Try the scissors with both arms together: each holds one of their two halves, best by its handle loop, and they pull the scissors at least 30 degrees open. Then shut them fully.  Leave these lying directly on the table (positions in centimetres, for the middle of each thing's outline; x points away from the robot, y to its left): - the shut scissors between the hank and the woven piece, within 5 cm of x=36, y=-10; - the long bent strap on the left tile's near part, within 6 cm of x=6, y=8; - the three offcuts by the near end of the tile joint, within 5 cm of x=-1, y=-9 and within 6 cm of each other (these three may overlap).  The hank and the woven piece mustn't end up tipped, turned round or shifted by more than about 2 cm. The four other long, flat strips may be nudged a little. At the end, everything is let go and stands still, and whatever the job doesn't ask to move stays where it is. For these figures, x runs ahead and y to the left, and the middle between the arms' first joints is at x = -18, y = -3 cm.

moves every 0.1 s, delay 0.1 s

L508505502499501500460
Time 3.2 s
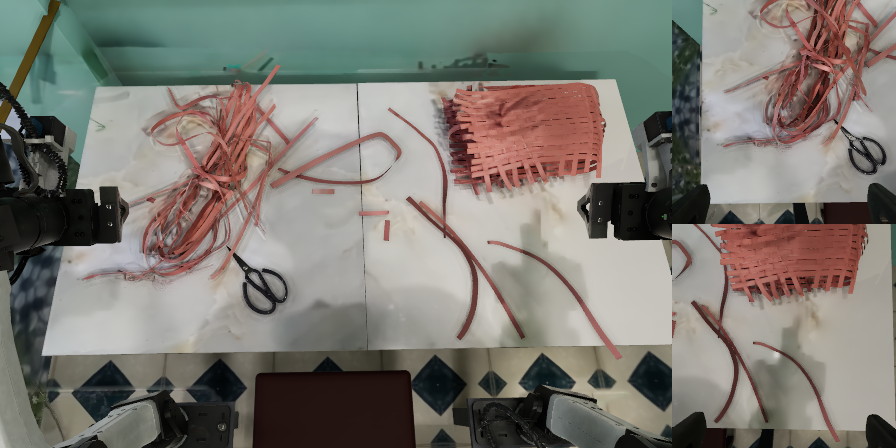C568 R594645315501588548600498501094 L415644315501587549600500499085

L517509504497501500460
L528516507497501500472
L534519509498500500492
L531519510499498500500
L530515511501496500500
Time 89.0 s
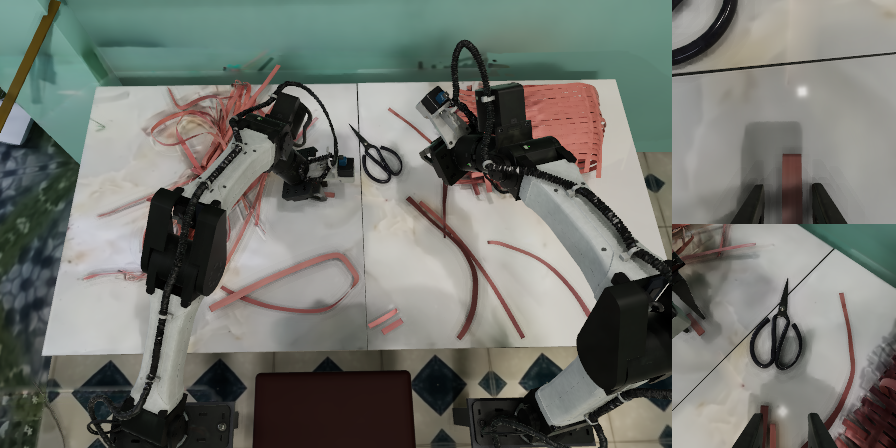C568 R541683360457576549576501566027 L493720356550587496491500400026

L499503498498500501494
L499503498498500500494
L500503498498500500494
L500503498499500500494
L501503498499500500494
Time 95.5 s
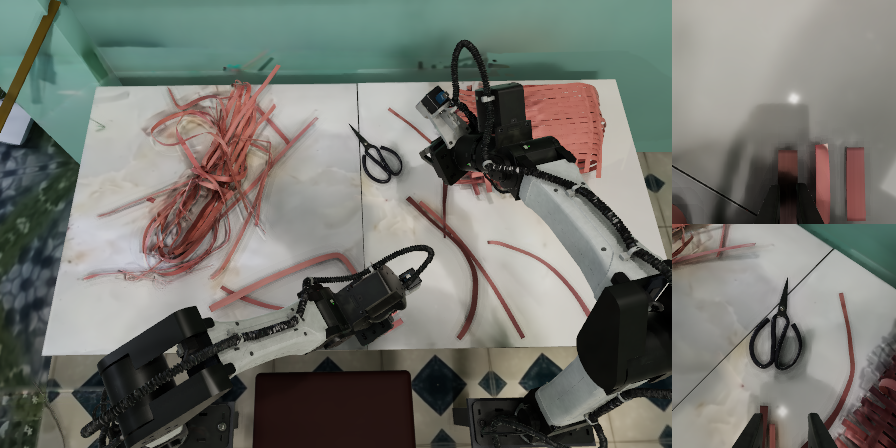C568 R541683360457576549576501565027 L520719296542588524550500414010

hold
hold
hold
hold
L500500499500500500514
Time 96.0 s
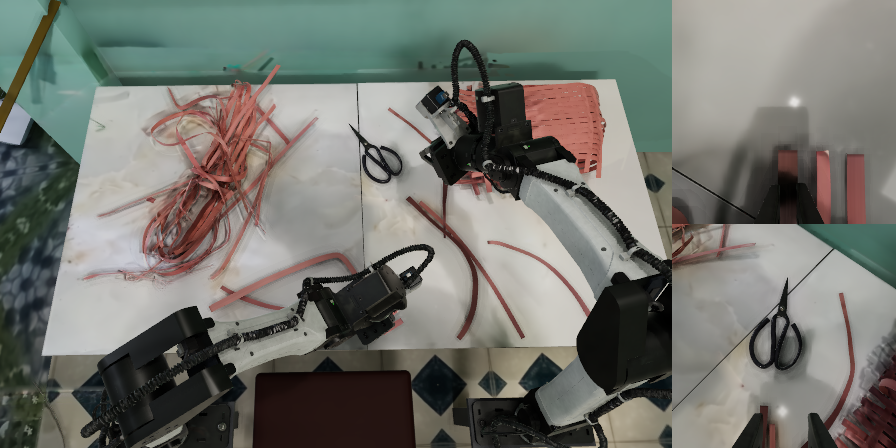C568 R541683360457576549576501565027 L520719296542587524551500414013

L499500500500500500510
L500500500500500500505
hold
hold
hold
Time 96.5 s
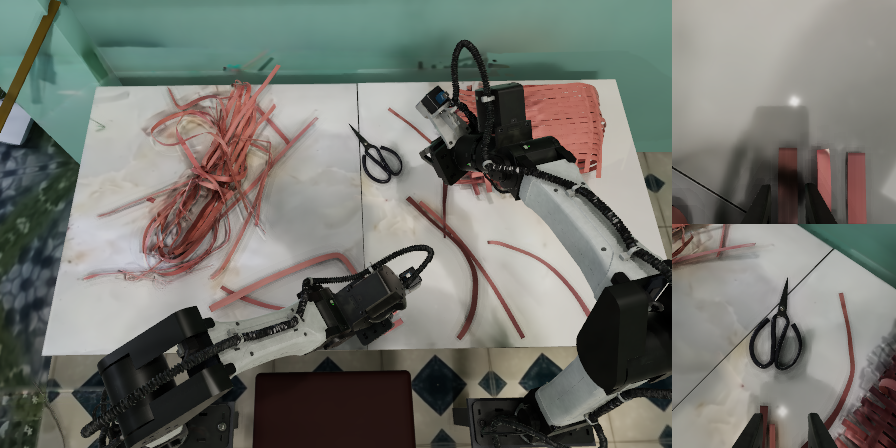C568 R541683360457576549576501565027 L520719296542588524551500414021

hold
L500483500
L500466500
L490453495
L482439491
L471442486
L464455482
L459473480498501503500
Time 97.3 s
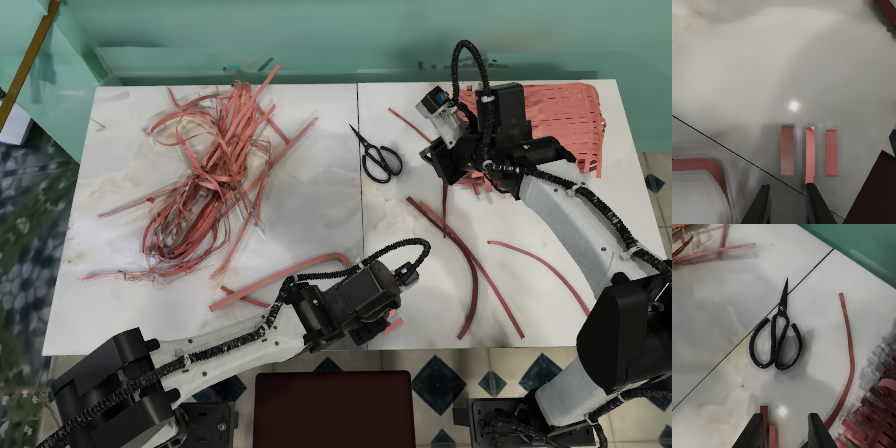C568 R541683360457576549576501565027 L515701294546585527551499414021

L464489482497501505500
L468492485497501505500
L472491488498501504500
L473489489499501503500
L475488490
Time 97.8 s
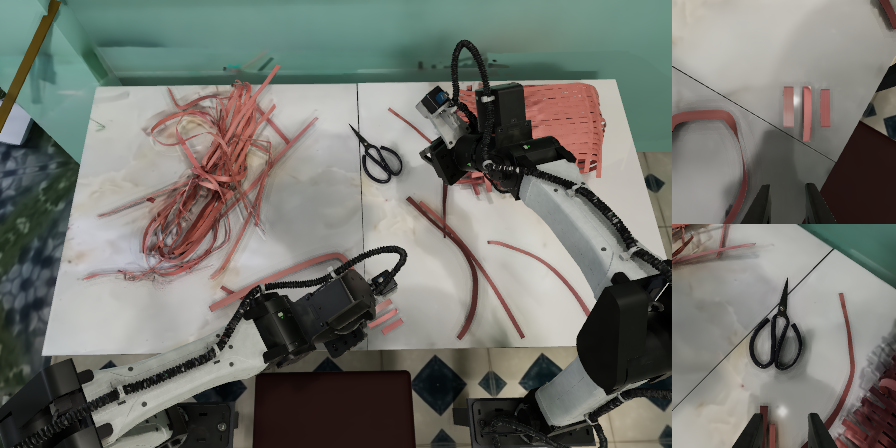C568 R541683360457576549576501565027 L506697288543587525551500414021

L478490491
L480492493
L482494494
L482494494
L482493494
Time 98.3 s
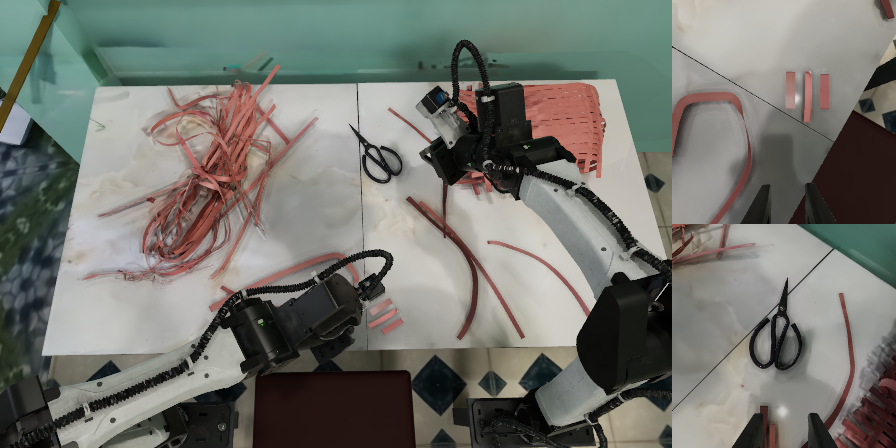C568 R541683360457576549576501565027 L501695287543587525552500414021

L483493494
L486494495
L488496496
L490497497
L490497497
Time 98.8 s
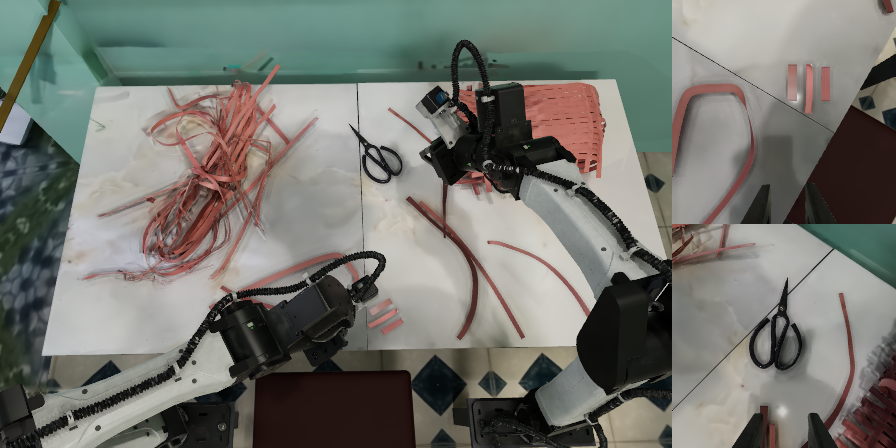C568 R541683360457576549576501565027 L499694286543587525552500414021

L491497497
L491497498
L493497498
L495499498
L498500498
